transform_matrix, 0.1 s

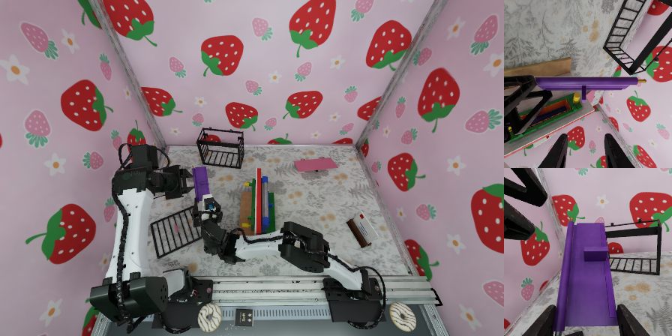R 272 240 202, 95 30 3, 30 -93 -23, 54. L 290 270 294, 52 -41 -75, 85 15 51, 33. Camera -117 65 878, 62 -1 -78, -1 -100 0
right matrix: 0.039 0.300 0.953 0.272 -0.228 -0.926 0.301 0.240 0.973 -0.229 0.032 0.202; gripper: 0.054
left matrix: 0.103 0.847 0.522 0.290 0.898 0.147 -0.415 0.270 -0.428 0.511 -0.745 0.294; gripper: 0.033

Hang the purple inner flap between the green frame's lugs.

right matrix: 0.039 0.300 0.953 0.272 -0.227 -0.926 0.301 0.240 0.973 -0.228 0.032 0.202; gripper: 0.013
left matrix: 0.088 0.849 0.521 0.301 0.899 0.157 -0.408 0.262 -0.428 0.505 -0.750 0.274; gripper: 0.032
